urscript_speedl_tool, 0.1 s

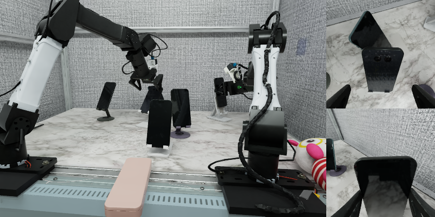R 289 126 994, -60 23 77, 79 -1 62, 72. L -60 110 900, 26 81 53, 90 0 -45, 98. Camera 276, 0 22 98, 100 0 0

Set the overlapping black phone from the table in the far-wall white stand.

speedl(in_tool([-0.020, 0.000, 0.001, 0.02, -0.01, 0.07]), a=5) # right
rq_move(96) # right
speedl(in_tool([0.000, 0.000, 0.000, 0.00, 0.00, 0.00]), a=5) # left
rq_move(0) # left
